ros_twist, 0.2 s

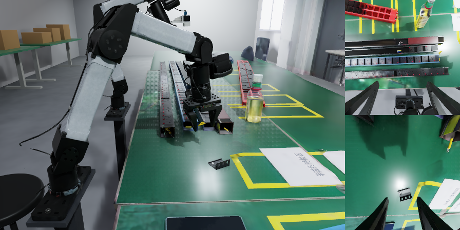R 363 -92 104, 12 8 -99, 95 28 14, 58. L 271 356 314, 46 1 -89, 0 -100 -1, 95. Camera 269 -826 407, -1 94 -34, 100 1 0

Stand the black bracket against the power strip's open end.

right_twist: {linear: {x: 0.066, y: -0.045, z: -0.006}, angular: {x: -0.61, y: -0.12, z: 0.26}}
right_gripper: {position: 0.063}
left_twist: {linear: {x: 0.000, y: 0.000, z: 0.000}, angular: {x: 0.00, y: 0.00, z: 0.00}}
left_gripper: {position: 0.095}
